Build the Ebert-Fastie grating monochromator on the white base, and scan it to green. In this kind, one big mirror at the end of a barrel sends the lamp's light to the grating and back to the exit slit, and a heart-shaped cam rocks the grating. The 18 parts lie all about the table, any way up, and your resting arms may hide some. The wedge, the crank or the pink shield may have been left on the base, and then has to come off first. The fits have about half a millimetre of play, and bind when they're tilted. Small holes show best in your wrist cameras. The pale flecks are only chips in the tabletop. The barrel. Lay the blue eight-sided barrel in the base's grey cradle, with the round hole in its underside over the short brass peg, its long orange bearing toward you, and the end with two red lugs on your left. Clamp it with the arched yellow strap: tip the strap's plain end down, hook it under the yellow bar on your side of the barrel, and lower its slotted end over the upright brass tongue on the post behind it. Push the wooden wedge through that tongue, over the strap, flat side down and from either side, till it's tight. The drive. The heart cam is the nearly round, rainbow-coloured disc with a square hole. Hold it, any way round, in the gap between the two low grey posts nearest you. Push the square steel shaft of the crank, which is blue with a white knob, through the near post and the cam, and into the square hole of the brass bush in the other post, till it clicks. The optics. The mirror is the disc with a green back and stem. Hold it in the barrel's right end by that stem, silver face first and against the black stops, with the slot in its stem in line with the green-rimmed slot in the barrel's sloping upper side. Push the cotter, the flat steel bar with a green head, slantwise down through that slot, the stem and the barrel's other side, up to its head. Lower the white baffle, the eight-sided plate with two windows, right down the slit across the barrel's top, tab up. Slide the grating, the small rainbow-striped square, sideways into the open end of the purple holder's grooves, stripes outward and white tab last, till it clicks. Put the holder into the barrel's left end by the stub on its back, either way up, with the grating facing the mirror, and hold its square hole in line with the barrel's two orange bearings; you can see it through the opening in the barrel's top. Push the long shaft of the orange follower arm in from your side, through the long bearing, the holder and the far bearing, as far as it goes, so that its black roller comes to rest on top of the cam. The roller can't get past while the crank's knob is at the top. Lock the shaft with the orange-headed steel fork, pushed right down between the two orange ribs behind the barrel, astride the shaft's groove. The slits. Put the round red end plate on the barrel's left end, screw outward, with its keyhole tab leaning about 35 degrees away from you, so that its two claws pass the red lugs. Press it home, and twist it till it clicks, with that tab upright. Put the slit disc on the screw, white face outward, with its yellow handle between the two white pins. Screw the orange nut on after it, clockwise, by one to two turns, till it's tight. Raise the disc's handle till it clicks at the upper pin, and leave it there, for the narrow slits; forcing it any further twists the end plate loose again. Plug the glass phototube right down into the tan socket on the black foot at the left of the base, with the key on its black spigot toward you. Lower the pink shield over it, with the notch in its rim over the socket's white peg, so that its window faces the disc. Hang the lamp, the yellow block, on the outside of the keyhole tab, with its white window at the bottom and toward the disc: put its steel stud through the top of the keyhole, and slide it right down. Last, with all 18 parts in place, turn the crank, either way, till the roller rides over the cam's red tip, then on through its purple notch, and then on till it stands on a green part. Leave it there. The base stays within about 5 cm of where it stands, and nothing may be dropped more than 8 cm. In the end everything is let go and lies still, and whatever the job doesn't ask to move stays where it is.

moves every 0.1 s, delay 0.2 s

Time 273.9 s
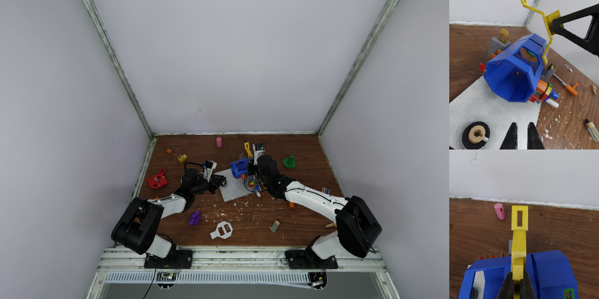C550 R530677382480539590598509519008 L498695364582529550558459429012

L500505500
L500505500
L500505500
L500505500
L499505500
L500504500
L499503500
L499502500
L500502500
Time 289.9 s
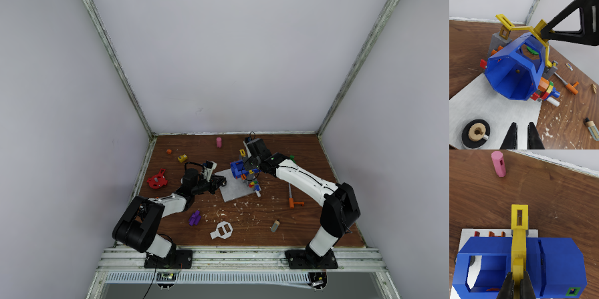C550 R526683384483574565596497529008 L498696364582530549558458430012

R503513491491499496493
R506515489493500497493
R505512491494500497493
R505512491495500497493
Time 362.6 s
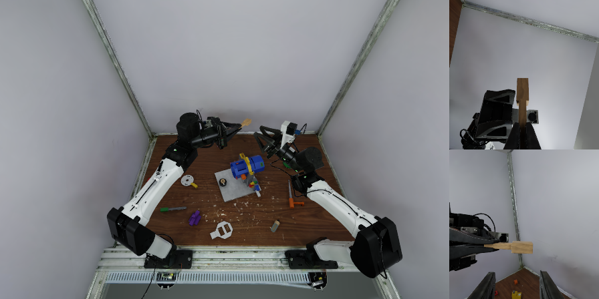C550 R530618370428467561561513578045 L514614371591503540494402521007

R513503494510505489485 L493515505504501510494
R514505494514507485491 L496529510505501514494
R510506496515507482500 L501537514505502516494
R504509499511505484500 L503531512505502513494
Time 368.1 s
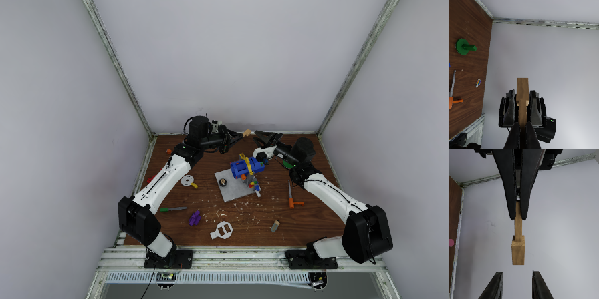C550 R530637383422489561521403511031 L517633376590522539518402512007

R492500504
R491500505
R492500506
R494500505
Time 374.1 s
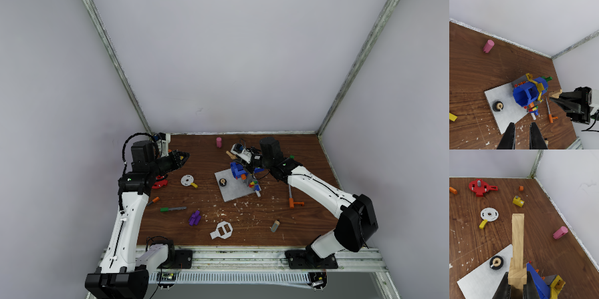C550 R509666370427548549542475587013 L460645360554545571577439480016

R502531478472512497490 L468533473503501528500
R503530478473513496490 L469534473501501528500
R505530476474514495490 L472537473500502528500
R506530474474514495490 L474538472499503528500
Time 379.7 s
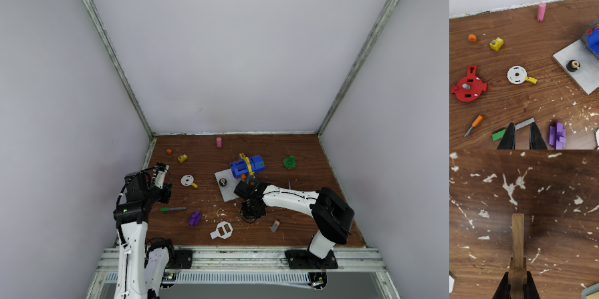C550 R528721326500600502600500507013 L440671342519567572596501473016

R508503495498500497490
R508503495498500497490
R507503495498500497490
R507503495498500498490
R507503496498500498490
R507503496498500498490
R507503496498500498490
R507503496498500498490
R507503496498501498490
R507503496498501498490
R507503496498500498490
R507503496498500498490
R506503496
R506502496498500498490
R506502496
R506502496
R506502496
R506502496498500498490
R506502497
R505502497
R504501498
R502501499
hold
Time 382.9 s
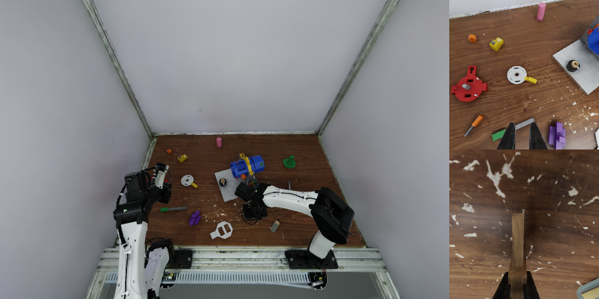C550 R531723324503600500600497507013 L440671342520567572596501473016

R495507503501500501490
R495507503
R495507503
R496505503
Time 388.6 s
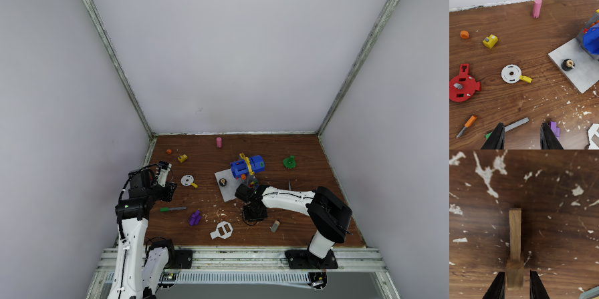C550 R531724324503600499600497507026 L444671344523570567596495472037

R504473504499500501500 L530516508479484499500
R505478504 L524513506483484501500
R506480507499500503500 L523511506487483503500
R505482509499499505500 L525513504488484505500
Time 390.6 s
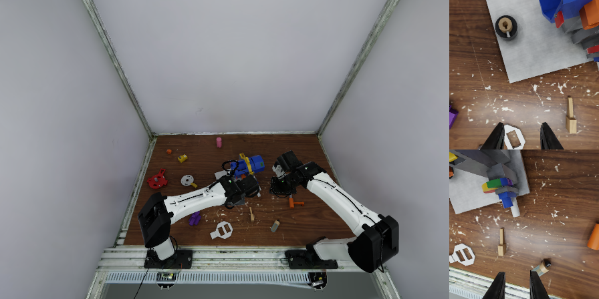C550 R553689343476595520597524503026 L507697338496592540600502504037

R526480509514494506500 L515506489510495507500
R519484508512495505500 L509506490508496507500
R518485505513494503500 L508505491509496506500
R520485504514494502500 L508504490510496506500
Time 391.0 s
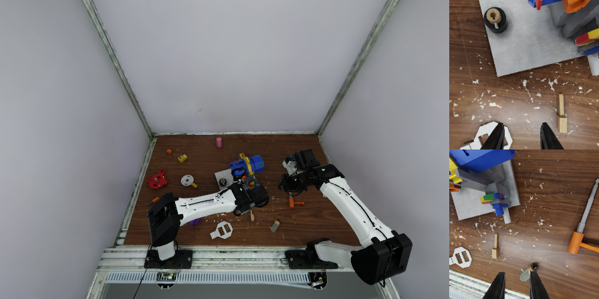C550 R563683345473591531596526506026 L513700334494589545600503507037

R525483505516495502500 L510505489511496506500
R530480505520496499500 L513507485511498505500
R529480503521494497500 L511507485511497505500
R523484503518494496500 L508504489511497505500
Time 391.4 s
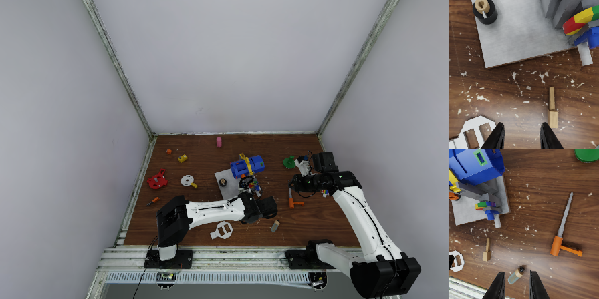C550 R573678345474587542596525509026 L519703329493587549600504508037

R524484501519494493500 L510505488512497504500
R526485499520495491500 L510506485513498504500
R519488501517495493500 L506504489511498504500
R520490501518496490500 L508505486512499503500
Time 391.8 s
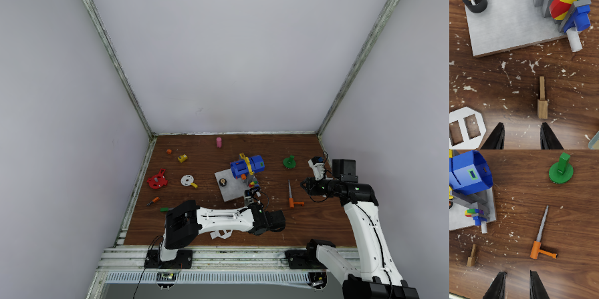C550 R584673342480580557598517511026 L525706323493583555600503508037

R522494501518495486500 L510506484513499502500
R516497503514495489500 L512509481515500501500
R509494507510495493500 L512511479514501501500
R499492512507494497500 L509509485514500501500
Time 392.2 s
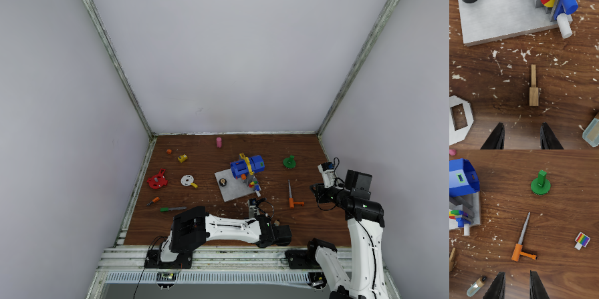C550 R592672338490572569599504510026 L529710316494580560600502508037

R497494512506494499500 L505504493512499501500
R497494511505495500500 L502503503510499501500
R497495510505496500500 L498502510509499502500
R497495510504496501500 L496503513508499503500
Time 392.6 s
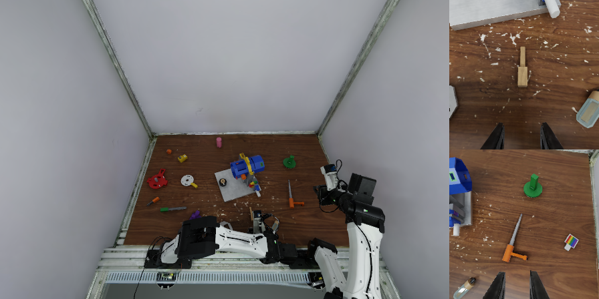C550 R594672338493570571599499511026 L533714309497576565600499506037

R497495510504497501500 L493506513507500505500
R497495510504497501500 L490509514506500506500
R497495510504497501500 L489510514506500507500
R497495510504497501500 L490509513506500508500
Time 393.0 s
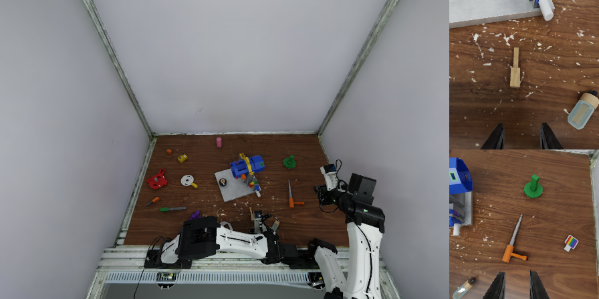C550 R594671338492570571599499512026 L535715310500575567600494507037

R497495510504497501500 L491506511506501508500
R497496509504497501500 L490505509506501508500
R498498507502497501500 L490504508506501508500
R499500504 L489503507506501508500
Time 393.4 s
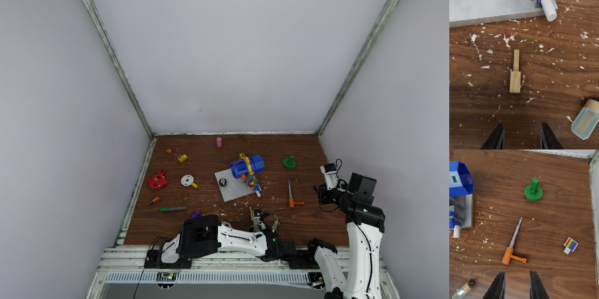C550 R594671339492568573599498513026 L535717312500575567600494508037

R499500502 L489503507506501509500
L488503507506500509500
L488502507506500509500
L488502507506500509500
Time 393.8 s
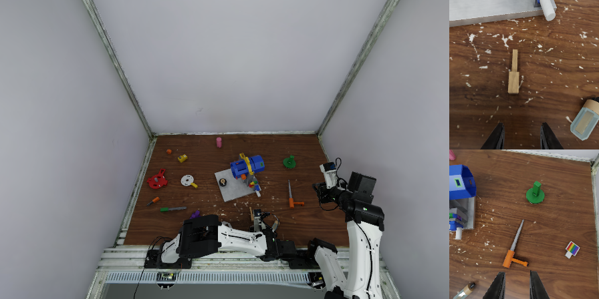C550 R593670340490567573599499514026 L535717312500574567600493507038

L488501507506500508500
L488501507506500508500
L488501507506500508500
L488501507506500508500
L488501507506500508500
L488502506505500508500
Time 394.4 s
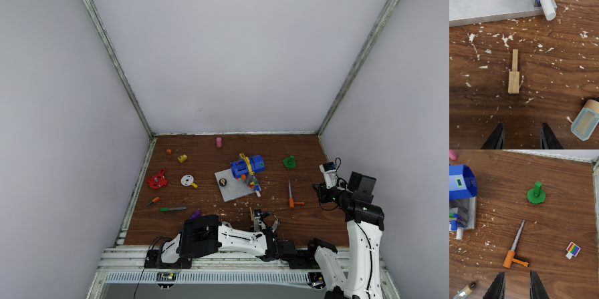C550 R593670340489567573599499515026 L535717312500574567600494507038

L490502504504500507500
L493501502502500505500
L496500501
hold
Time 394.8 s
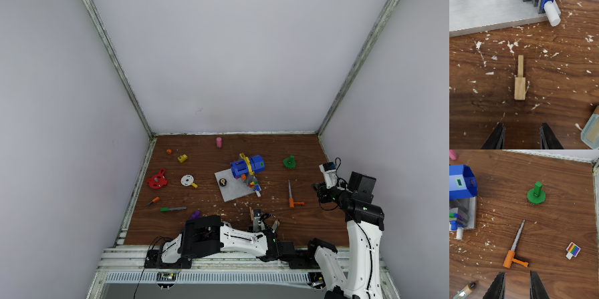C550 R593670340489567573599499516026 L533718314496571570600499507038

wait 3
L500506506
L500512513
L500516518
L502517517
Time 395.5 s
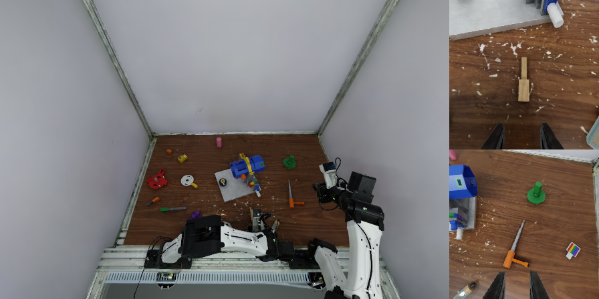C550 R593670340489567573599499516026 L532718315494570571600501507038

L506513512
L509510508500502497500
L509509507501502497500
L507508507500502497500
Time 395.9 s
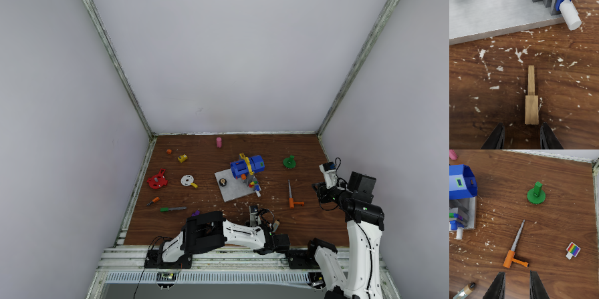C550 R593670340489567573599499516026 L530723320492571570600503509038

L505508507500502497500
L506506505500501497500
L507505505500501497500
L508506505500501497500
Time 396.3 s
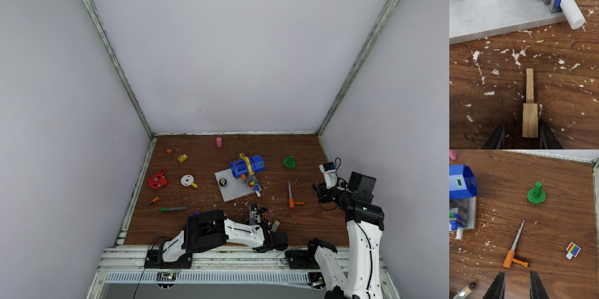C550 R593670340489567573599499516026 L530725323492570571600503508038

L507505505500501497500
L506504503
L505503501
L506502500
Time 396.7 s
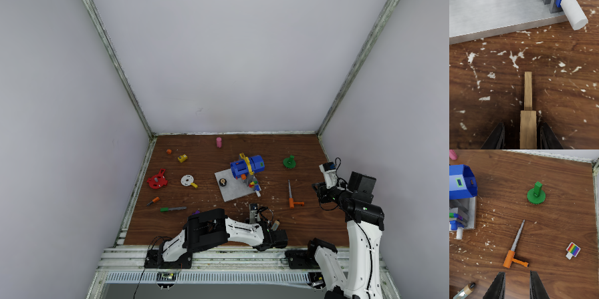C550 R593670340489567573599499516026 L530727324493570571600503508038

L505502499
L505501499
L505501500
L505501499
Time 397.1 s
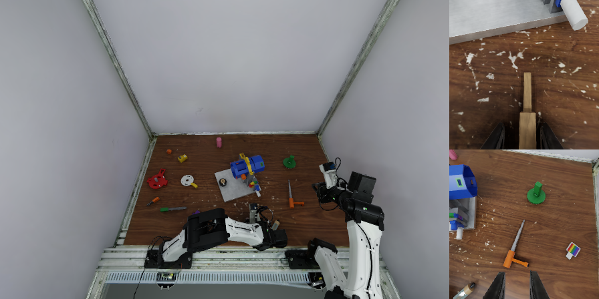C550 R593670340489567573599499516026 L531727324493570571600502508038

L505501499
L505501499
L505501499
L505501499
L504501499
L503501499
L502501499
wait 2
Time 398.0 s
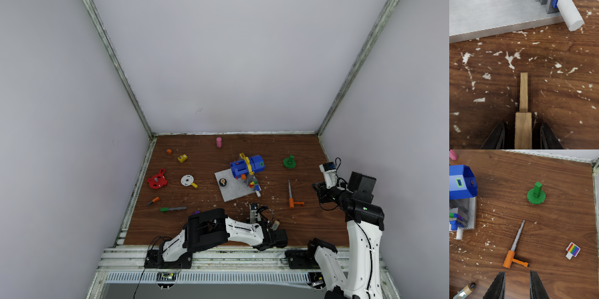C550 R593670340489567573599499516026 L532727325494570571600501507038

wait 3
L500501499500500500468
L500501499500500500468
L500501500500500500485
L500501500500500500493
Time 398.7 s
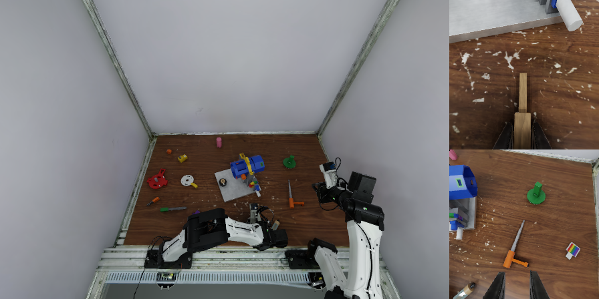C550 R593670340489567573599499516026 L532727325495570571600501507017

L500501500500500500493
L500501499500500500493
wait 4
L499492500
L499484500
L499475500
L500467500
L512456502499503496490
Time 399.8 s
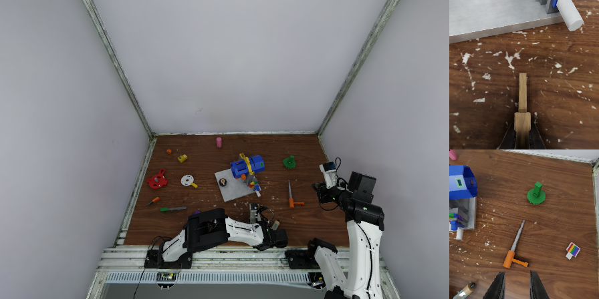C550 R593670340489567573599499516026 L531727325494570571600502507013

L523446503499505492490
L526448503498506491490
L528449503497509491490
L527452505496511492490
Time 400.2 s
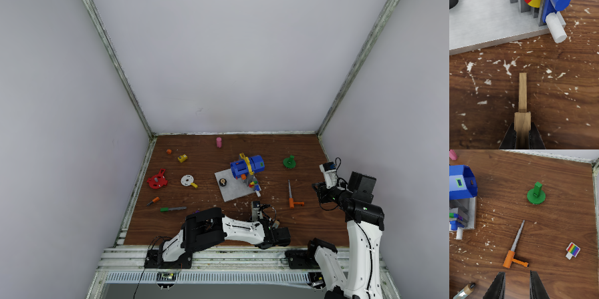C550 R593670340489567573599499516026 L534720325496570571600501504013

L523458505497510493490
R498496502501495497500 L526453508497511492490
R496492504502491493500 L529449509497513491490
R495489505503488491500 L530447510497513490490
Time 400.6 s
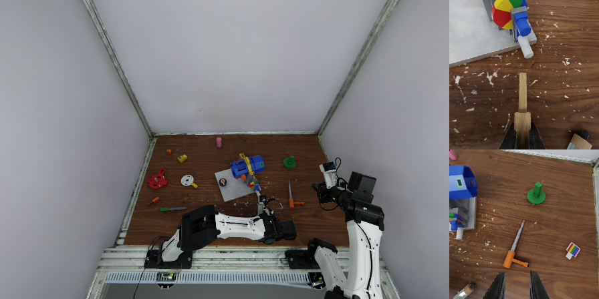C550 R593670341489567573599499516026 L540711326504572569600498496013

R493493506503486490500 L529442513498515489490
R491497507502484490500 L527440515499517490490
R489500508502483490500 L527438517499519490490
R492499507502487492500 L522447512500515491490
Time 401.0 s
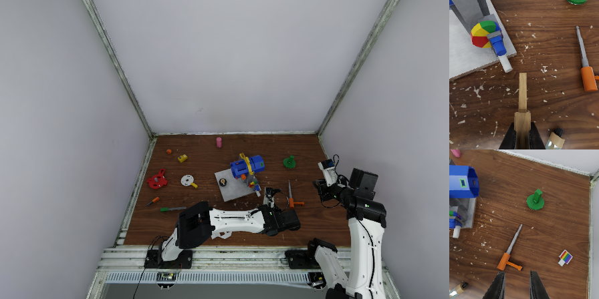C550 R593667342488566574596490524026 L547703330514574566599495485013

R491499508504487492500 L520446515501516491490
R490498510505486491500 L518444517501519492490
R488499511505484490500 L518439520502520492490
R487501513505483489500 L514434527504521492490
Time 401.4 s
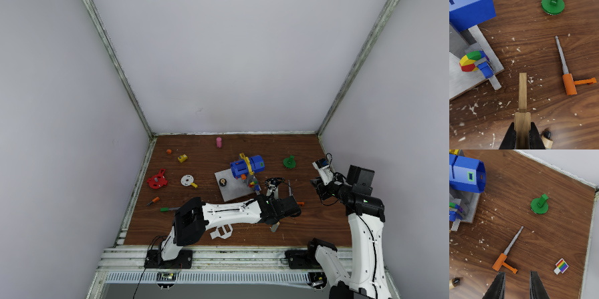C550 R591667345484566573592482536026 L551695335523575562596494472013

R486502514506482488500 L511433528505523492490
R488501512506484489500 L509439523505522493490
R487503513506483489500 L505442525506524494490
R486505513506482488500 L502443526507525495490
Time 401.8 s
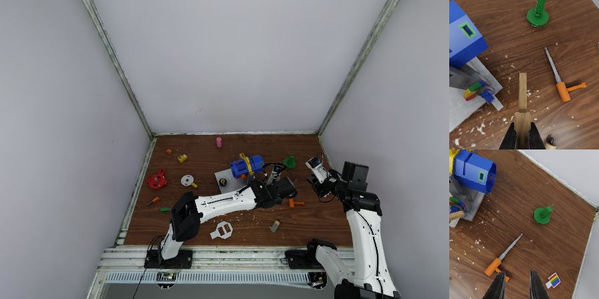C550 R588668348479565573582471549026 L552685345532575558590496457013

R486506511505484489500 L501446522507523495490
R485507511505484489500 L496446525507523495490
R485509511505483489500 L492449525508524496490
R486510510505485490500 L491453521507523496490
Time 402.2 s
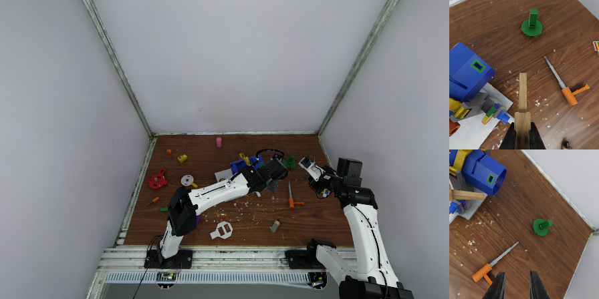C550 R584668353474564573570461560026 L549679356539575553581499441013

R486511510505485490500 L485457522507523497490
R484512509505485489500 L483459521507524497490
R483513509505485489500 L482461520507524497490
R483514508505485489500 L479463521507523496490
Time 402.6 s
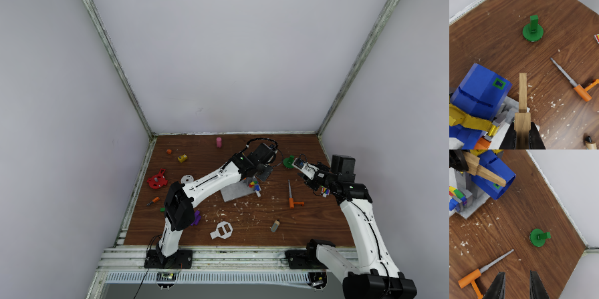C550 R580669357469562572556451567026 L543676366544576547570504428013

R485515508505486489500 L478467520507523496490
R486515509505486489500 L477471518506523496490
R490514506503490492500 L486471510506519495490
R489514505504490492500 L486474509505519494490
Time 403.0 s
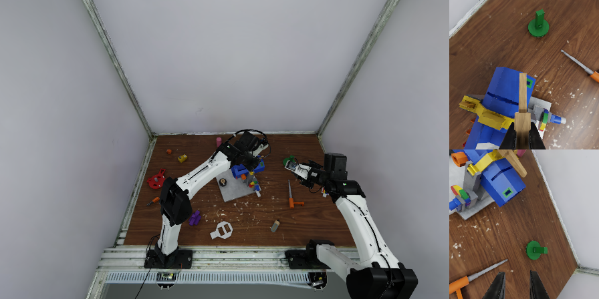C550 R575671360463561570540442571026 L532675376548578541557507418013

R487514505504489491500 L484480509504519494490
R483517506505487490500 L478484511503520494490
R488516505503490492500 L483483511503515493490
R488517504504490491500 L483488510502515493490
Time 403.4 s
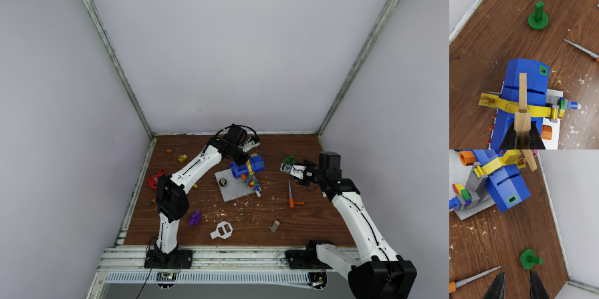C550 R571673362460560569527436572026 L524675381552579534545508411013

R485516505505489490500 L483492508501516492490
R482518505506487490500 L482493507500516492490
R478522506507485488500 L476496509500515491490
R476524507509483487500 L475498508499514490490
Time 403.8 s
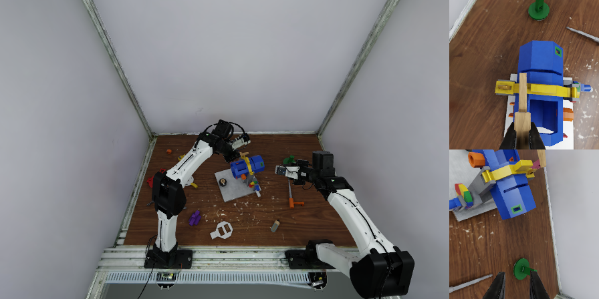C550 R566675364456559567514430570026 L513678386555579527537506407013

R481520505507487489500 L487493503500513489490
R480524506508487489500 L489497500499512489490
R477527507509487489500 L489500500498511488490
R478528506507489491500 L491500499498510488490
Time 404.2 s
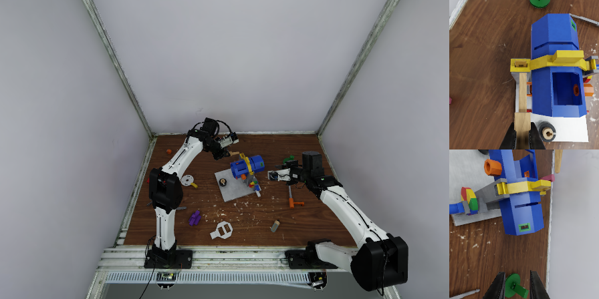C550 R559680367451559564496425566026 L502682391559578521531502405013

R488521504505493493500 L495508499497508489490
R498510503504498496500 L500510499498507489490
R501505501503500497500 L506509499498507489490
R501507498 L508501501501506489490
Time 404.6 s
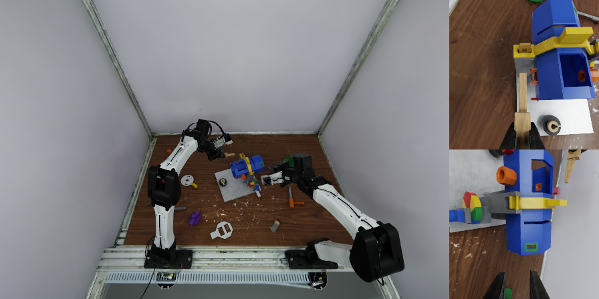C550 R553686369447559562483422560026 L496687392563576515527497404013

R501510496 L513494504503504490490
R501510496 L516490505504503491490
R501510495 L518488506504503491490
R501510495 L518489506503503492490
